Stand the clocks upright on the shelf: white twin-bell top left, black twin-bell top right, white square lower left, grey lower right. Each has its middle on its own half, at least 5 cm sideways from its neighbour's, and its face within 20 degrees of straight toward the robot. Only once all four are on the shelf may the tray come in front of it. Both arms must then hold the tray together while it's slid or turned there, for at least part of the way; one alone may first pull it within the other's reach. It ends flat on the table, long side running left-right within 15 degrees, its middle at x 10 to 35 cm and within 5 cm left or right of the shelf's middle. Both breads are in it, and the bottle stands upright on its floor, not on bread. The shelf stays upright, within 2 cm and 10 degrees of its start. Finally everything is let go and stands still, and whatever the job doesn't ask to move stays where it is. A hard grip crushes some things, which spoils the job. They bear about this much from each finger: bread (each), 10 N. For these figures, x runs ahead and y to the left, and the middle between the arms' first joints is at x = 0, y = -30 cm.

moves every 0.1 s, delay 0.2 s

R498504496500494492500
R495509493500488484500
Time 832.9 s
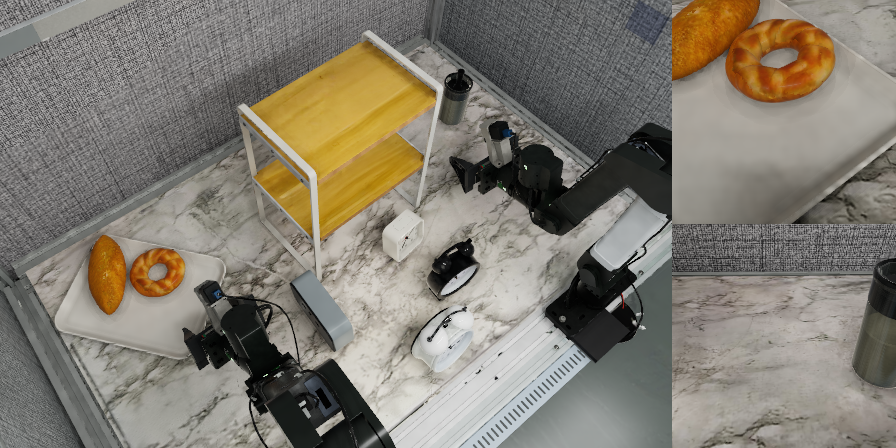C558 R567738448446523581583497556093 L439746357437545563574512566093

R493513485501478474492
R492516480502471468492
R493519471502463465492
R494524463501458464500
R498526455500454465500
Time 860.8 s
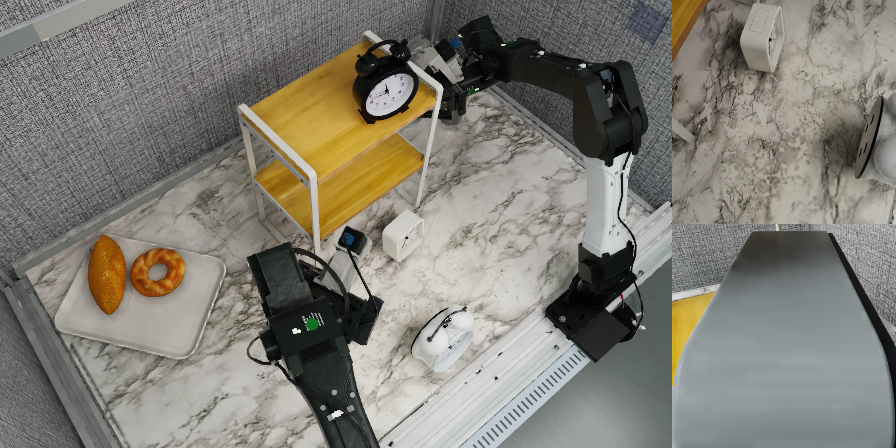C558 R531711450409516462463509592045 L503697346540569561586496449086

R493511490502495502490
R498507498502497502490
R500504500
R500502502
R500501502
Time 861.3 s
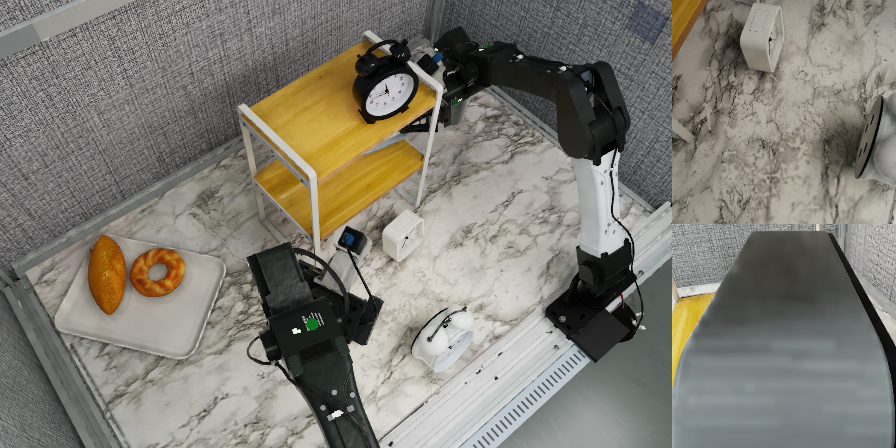C558 R526714443413515453453506588045 L503697346540569561586496449086

R500501503
R500501504
R500501503
R500502502
R500502502
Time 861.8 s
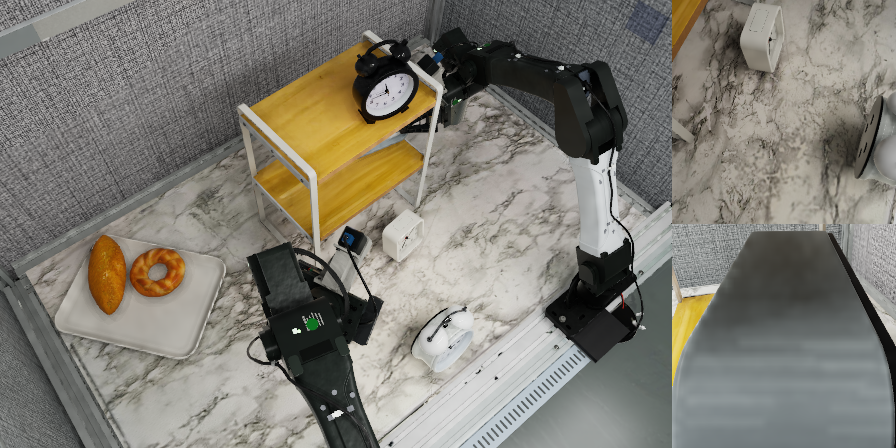C558 R526714443413515452452506588045 L503697346540569561586496449086

R500502502
R500502502
R500501501
R500501501
R500502501500501499539 L513512497503502493500
R501502501500501499539 L526523495505504486500
R501502501500501499533 L544538490509509476500
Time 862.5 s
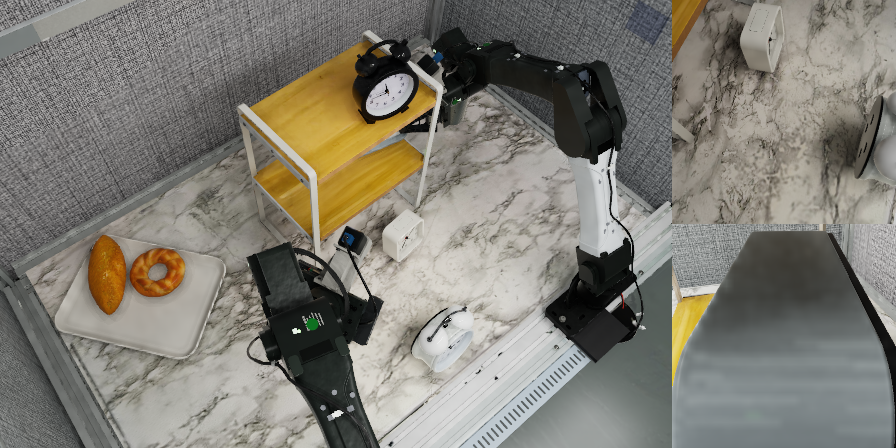C558 R525714443413514452452505588048 L503697346540569560586495448086

R501503500 L554539491514512470500
R506502502498501498500 L555541492517515470506
R510502505498501497500 L552537494520517472506
R514501507 L539529500524515482500
R515500508 L529524504526513491500
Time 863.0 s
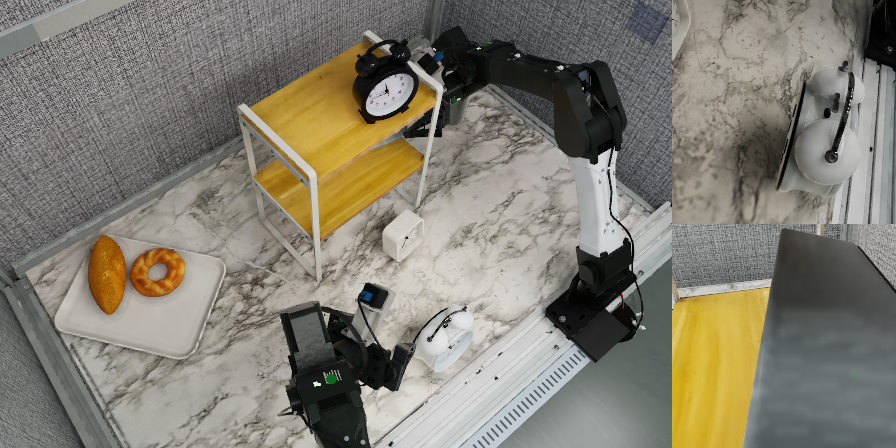C558 R526714444413514452452504588083 L520722336564553556575473439091

R517501505499501498500 L518512508526509498500
R518501502 L512506509525506501500
R521498503498501497500 L506496510519503501500
R524497506498501496500 L502490510514502500500
R535500508496506481500 L500485510511500500500
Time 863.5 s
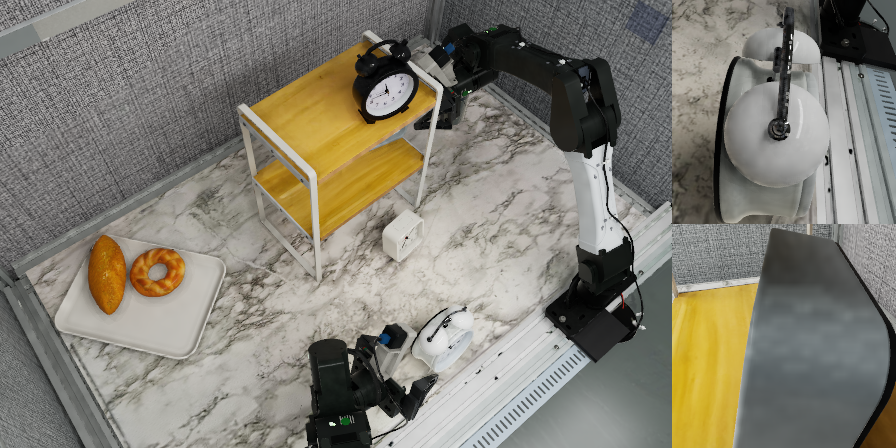C558 R531712449412515454454503589083 L531738333576536554563479425092

R544503508494511465500 L500489507507500500500
R548505506493518454500 L500492505505500500500
R547500504494523449500 L500494504503500500500
R542500502495526452500 L500496503
R538506506495529455500 L500497502
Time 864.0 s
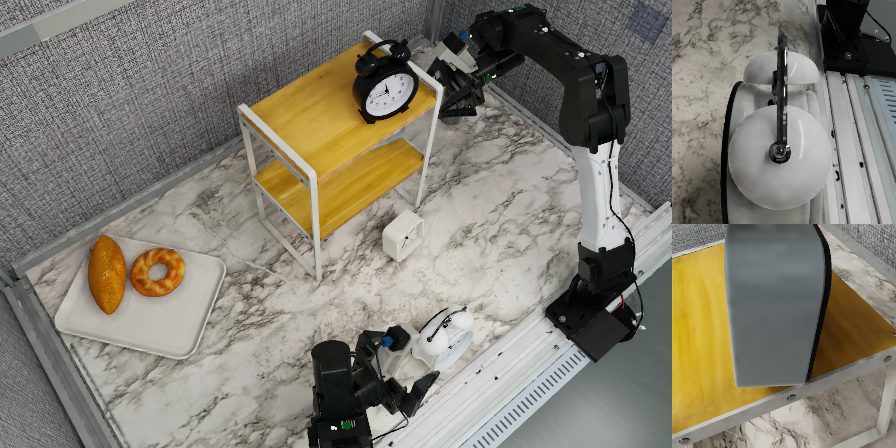C558 R544712455414536464469517593083 L531736335576531557563486423092

R535513508495528462500 L500498501
R531514509496527468500
R523510506498519478500
R516505504500512486500
R510502502501506491500
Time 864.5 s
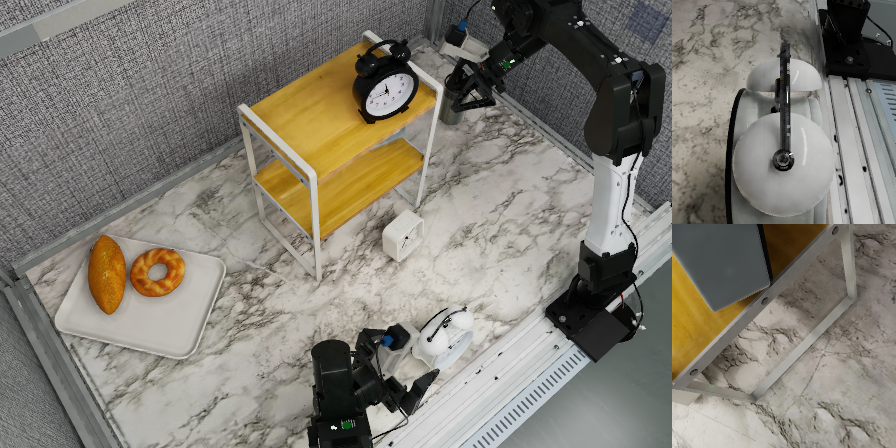C558 R555711456430569484507529595083 L531735335576530557563487423092

R507501500502503494500
R506499499502502495500
R505499499502501496500
R504498498502500497500
R502497498
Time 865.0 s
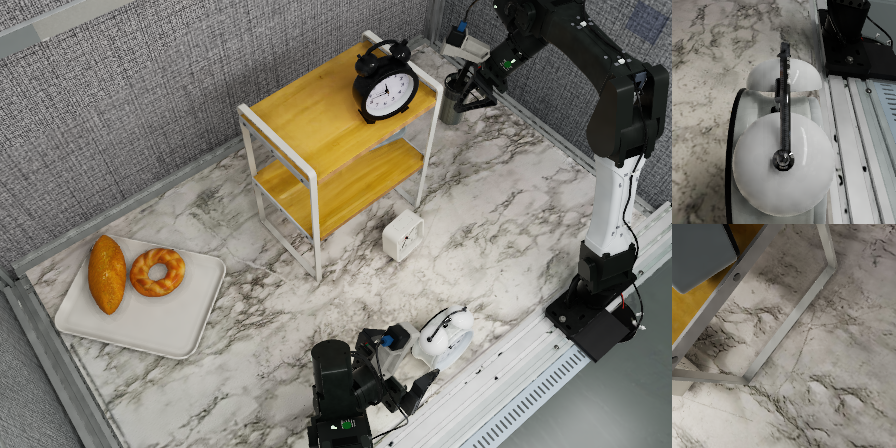C558 R557713457435575488517530594083 L531735335576531557563487423092

R501498498
hold
hold
hold
hold
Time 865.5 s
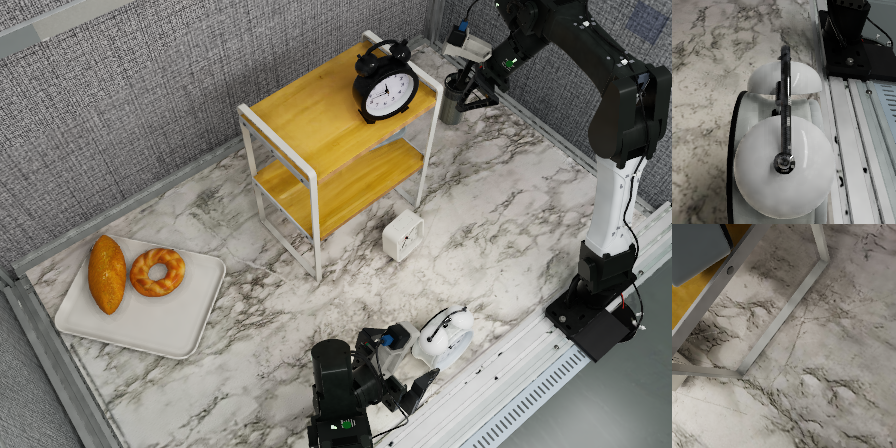C558 R558712457436576490518527595083 L531735335576530557563487423092

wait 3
L506507506
L511513513501501500500
L517518519
L517519523504496501500
L516511524508494501500
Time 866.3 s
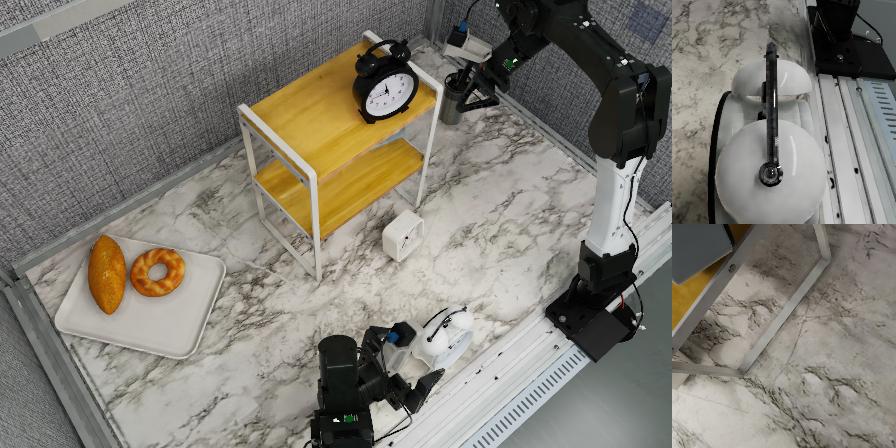C558 R558713457437577490518527595083 L535738336579532553559484421092

L513503525510493500500
L508496523511492499500
L505494518510493498500
L501493513509493498500
L499495509507494499500
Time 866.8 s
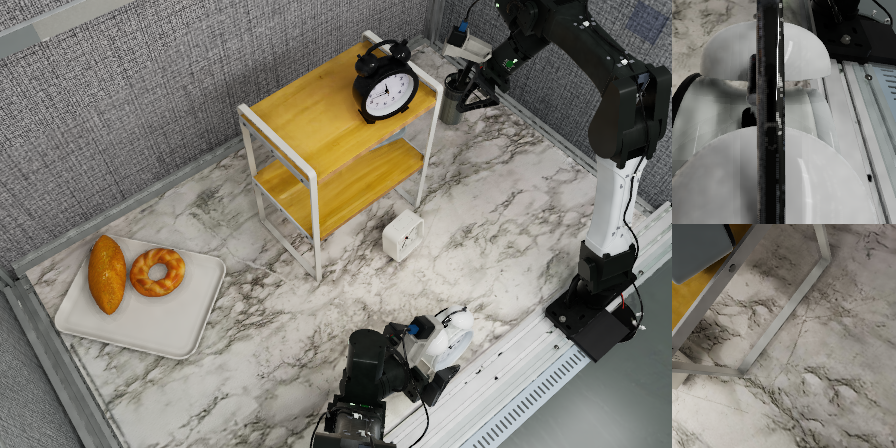C558 R558713457437577490517527595083 L543746341579534551559483421092

L497496505505495499500
L496498503504496500500
L496500501502497500500
L496502500501497500500
L496502499501497500460
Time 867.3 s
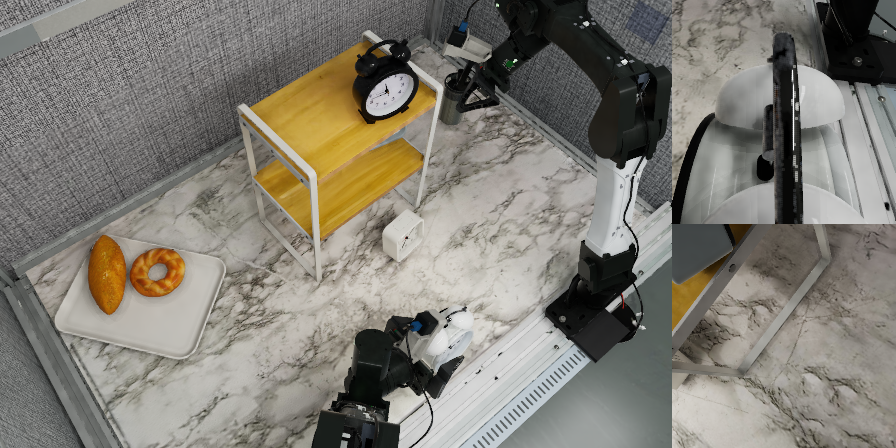C558 R558713457437577490517527595083 L544744344578530555561487422092

L496502499500497500460
L497501500501498500460
L499500500500499500460
L499500500500500500460
L500500501500500500460
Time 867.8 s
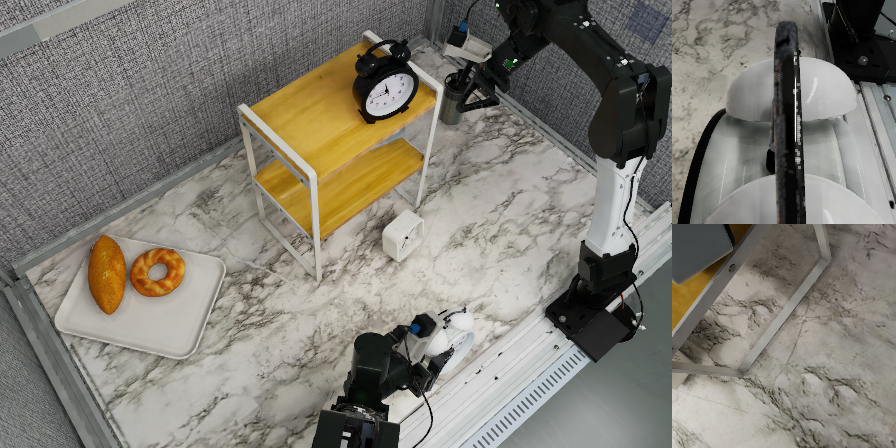C558 R558713457436577490517527595083 L543745344577530557562487423055

L500495502
L501489502
L499473506502500499490
L499456511504500499490
L497431521509501497490
L493416527513501495490
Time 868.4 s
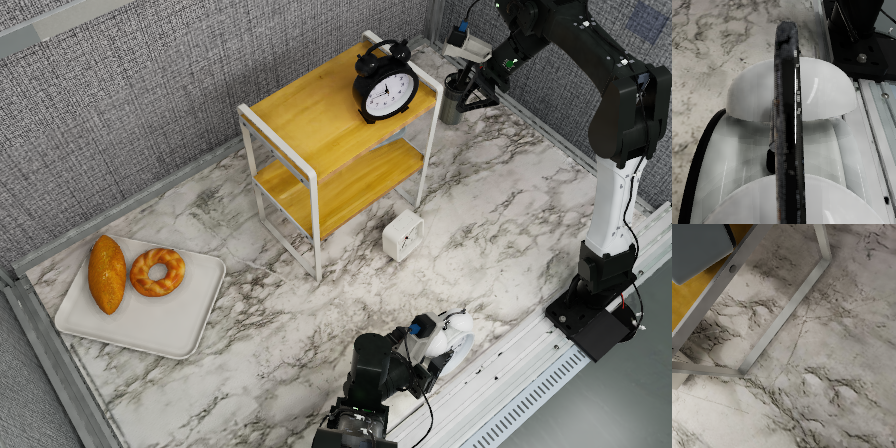C558 R558712457436576490517527595083 L543743343576531557563486423055

L488412527512501495490
L486413524511502495490
L483413522507502496490
L481411522505501496490
L478411521501499496490
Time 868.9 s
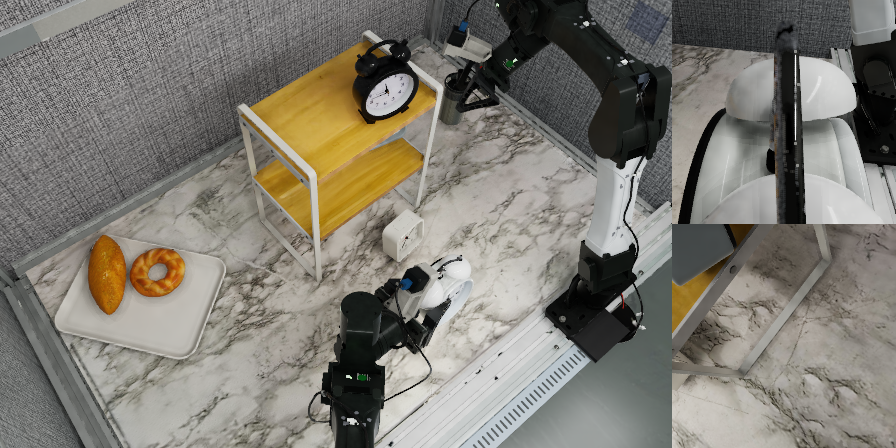C558 R558712457436576490517527595083 L537714356574520564567493426055

L476416521496497495490
L472421520490494494490
L469424519487492493490
L465426519486490492490
L463430519485490491490
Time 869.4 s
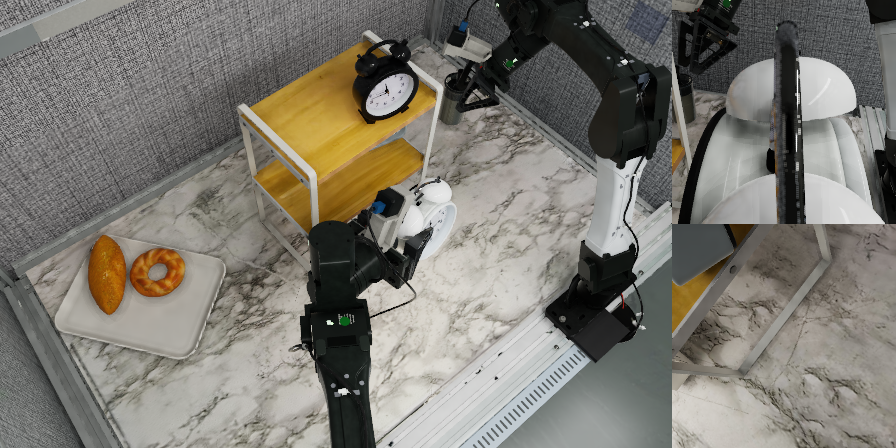C558 R558712457436576490517527595083 L526681369568517571573489433055

L457440524487490494490
L453448528490490498490
L454466529494493504490
L456479528497496509490
L464491521500499511490
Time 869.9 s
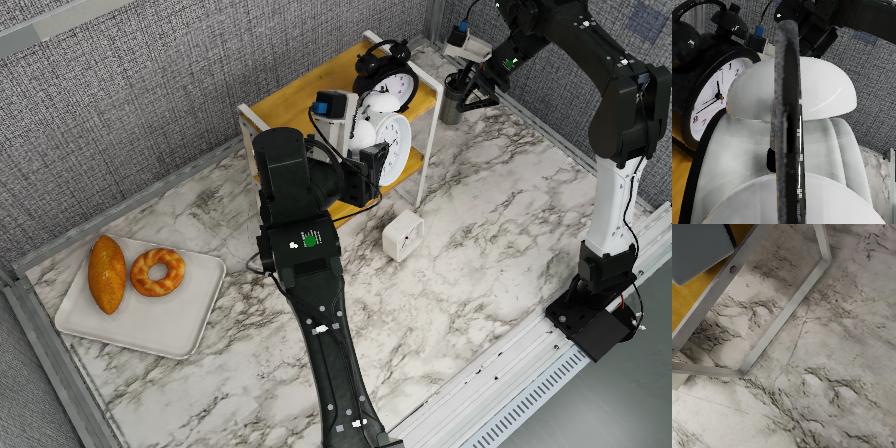C558 R558712457436576490517527595083 L507654384555523580583477449055

L470495515502501512490
L485495503503502509490
L496490496504503507490
L503486492505503505490
L503483492507503504490
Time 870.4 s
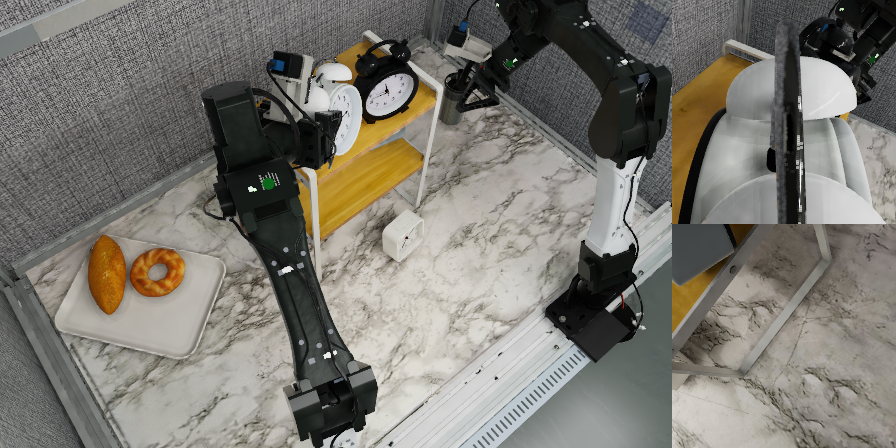C558 R558712457436576490517527595083 L493655395549532581587481455055

L502483494507503503490
L502484495507503503490
L502484495506502502490
L503486495505502502490
L503489496504502501490
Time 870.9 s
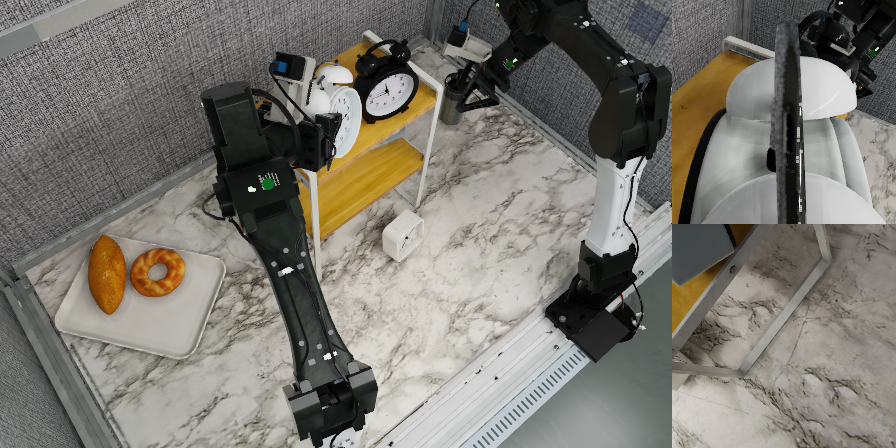C558 R558712457436576490517527595083 L493654394549533581587484454055

L503493497503502500490
L502495498
L501496498
L501497499
L500497499
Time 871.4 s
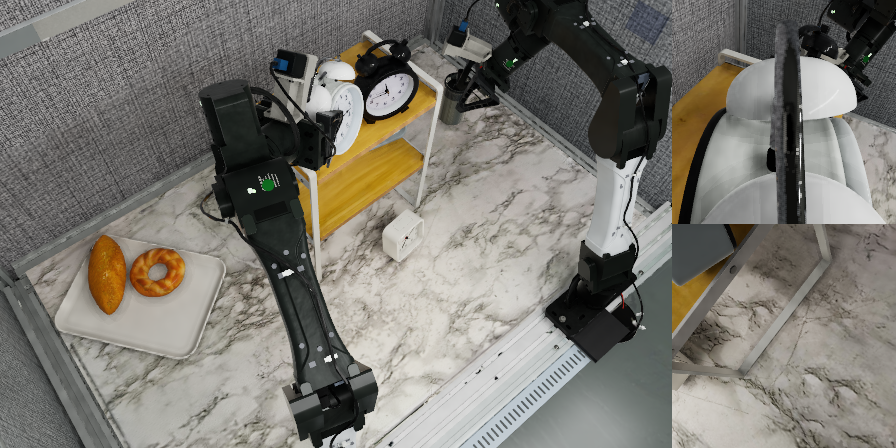C558 R558712457436576490517527595083 L493652393550531581586487452055

L500498499
hold
hold
hold
hold
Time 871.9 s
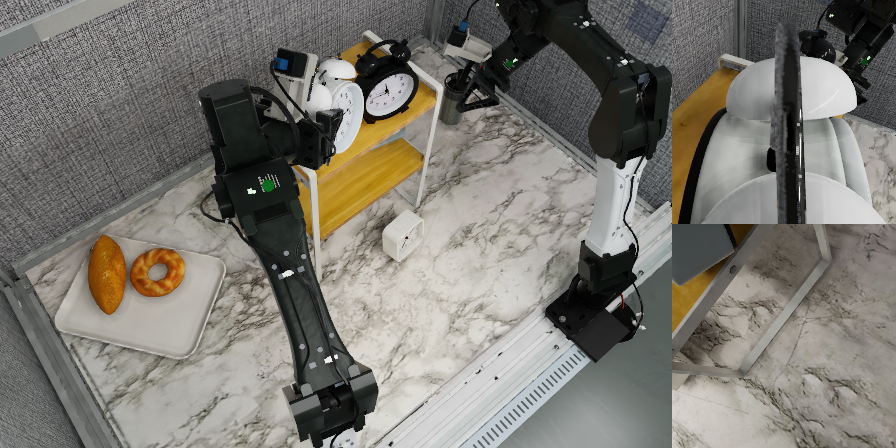C558 R558712457436576490517527595083 L493651393550530581586488451055

L500503501
L500504501
L500503501
hold
hold
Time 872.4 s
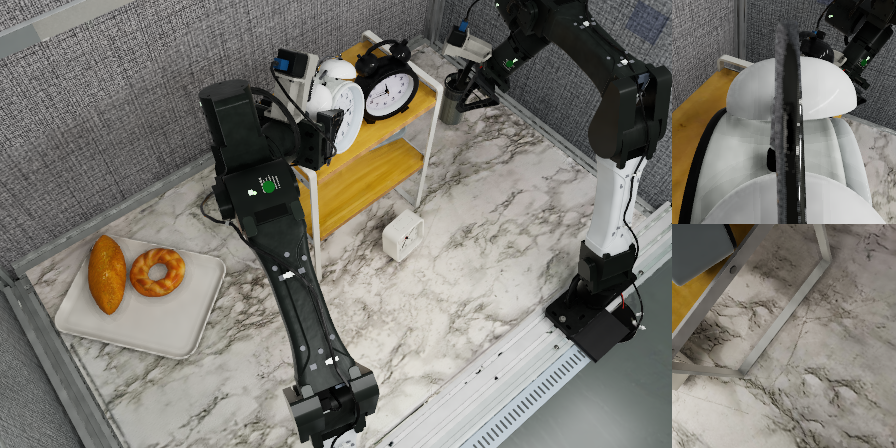C558 R558712457436576490517527595083 L493651393550530581586488451055

hold
L497507508501501502490
L495515516501502504490
L495520521501506504490
L495524525500510503490
L495529526499512502490
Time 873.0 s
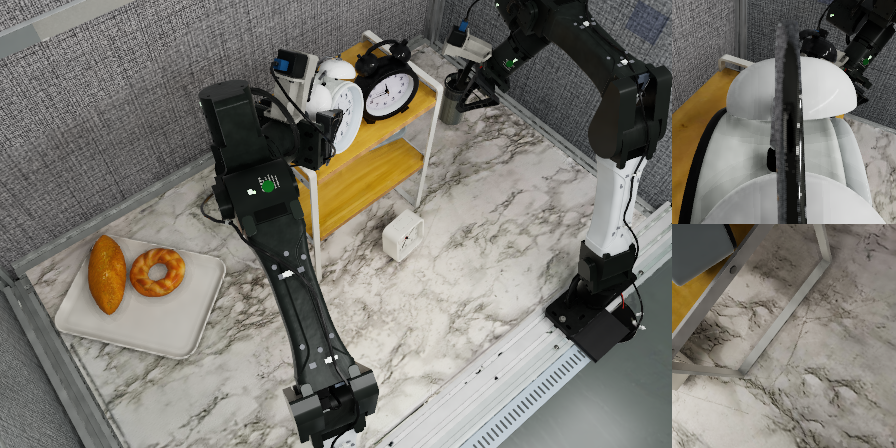C558 R558712457436576490517527595083 L493651394550529581586489450055

L495530522498513501490
L498526511498510500490
L501519504498507500490
L503514500498505500490
L503511500498504499490
